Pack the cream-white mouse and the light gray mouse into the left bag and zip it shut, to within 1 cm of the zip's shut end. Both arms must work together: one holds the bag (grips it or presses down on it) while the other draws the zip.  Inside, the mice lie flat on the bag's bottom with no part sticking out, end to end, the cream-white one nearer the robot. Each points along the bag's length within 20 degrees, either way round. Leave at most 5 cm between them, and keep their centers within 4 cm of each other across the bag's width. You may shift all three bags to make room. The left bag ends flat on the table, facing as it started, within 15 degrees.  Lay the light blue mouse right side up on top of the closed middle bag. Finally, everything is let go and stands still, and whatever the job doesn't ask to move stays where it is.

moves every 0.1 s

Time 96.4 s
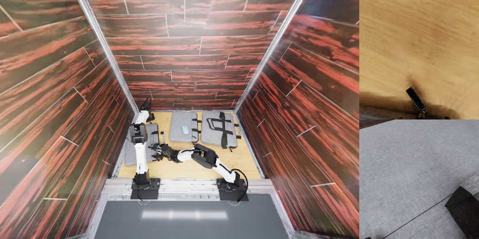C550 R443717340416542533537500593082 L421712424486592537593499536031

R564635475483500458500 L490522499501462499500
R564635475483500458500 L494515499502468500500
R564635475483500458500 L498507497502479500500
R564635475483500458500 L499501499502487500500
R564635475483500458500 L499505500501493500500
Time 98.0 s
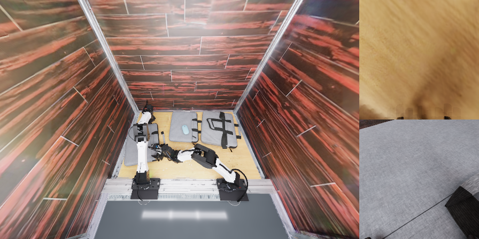C550 R443717340416542533537500593082 L417723427474591532575497567031

R564635475483500458500 L500506497
R564635475483500458500 L500506496
R564635475483500458500 L500505496
R564635475483500458500 L500505496
R564635475483500458500 L500505496
R564635475483500458500 L500505496
R564635475483500458500 L500505496
R564635475483500458500 L501504496
R564635475483500458500 L501504496
R564635475483500458500 L500504496
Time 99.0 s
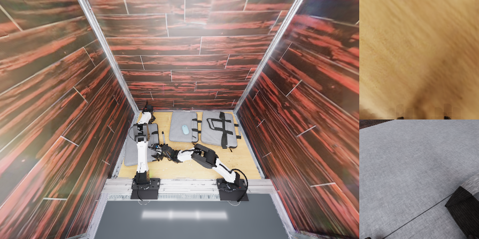C550 R443717340416542533537500593082 L417723427474591532574497567031

R564635474483500458500 L500504496
R564635475483500458500 L501504496
R564635475483500458500 L501503496
R564635475483500458500 L501503497
R564635475483500458500 L501503497
R564635475483500458500 L501503497
R564635475483500458500 L501502497
R564635475483500458500 L501502497
R564635475483500458500 L501502497
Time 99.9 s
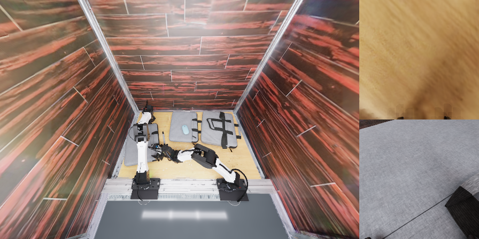C550 R443717341416542533537500593082 L417723427474591533574497567031

R564635475483500458500 L501503497499500500479
R564635475483500458500 L501503497499500500479
R564635475483500458500 L504502500499501499480
R564635475483500458500 L507500502500501499488
R564635475483500458500 L507500502499502499489
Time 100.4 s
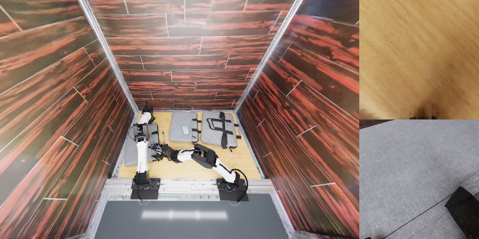C550 R443717340416542533537500593082 L415724427472591532573498568011

R564635475483500458500 L506500502499501499490
R564635475483500458500 L519520495495503496490
R564635475483500458500 L532539487492505493490
R564635475483500458500 L539539490492513492491
R564634475483500458500 L544537490490521493492
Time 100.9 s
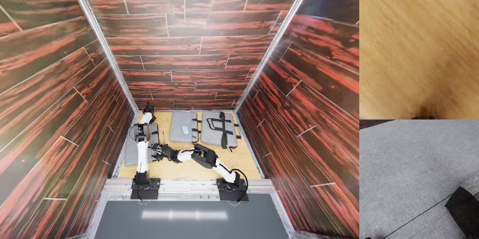C550 R443717341416542533537500593082 L418724429473590535575497566008

R564634475483500458500 L544536489488528493493
R564634475483500458500 L545537489487532493493
R564634475483500458500 L542537487487534493493
R564634475483500458500 L541538484486535493493
R564635475483500458500 L540538481486536494493
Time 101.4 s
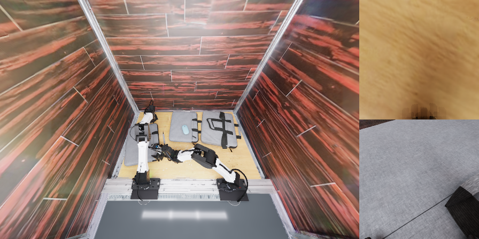C550 R443717341416542533537500593082 L424724432483590541590498543008

R564634475483500458500 L540538480486536494493
R564634475483500458500 L539538478486536495493
R564634475483500458500 L538538476485536495493
R564635475483500458500 L537539474485536496493
R564634475483500458500 L537538473485536496493
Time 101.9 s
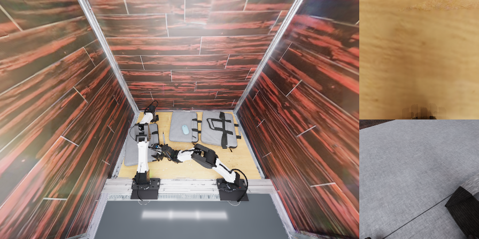C550 R443717341416542533537500593082 L431724433497590543600499509008

R564634475483500458500 L535538471486535497493
R564634475483500458500 L534538470486535497493
R564634475483500458500 L532527476490534499493
R564634475483500458500 L530516482494534500493
R564634475483500458500 L528506486497532501493
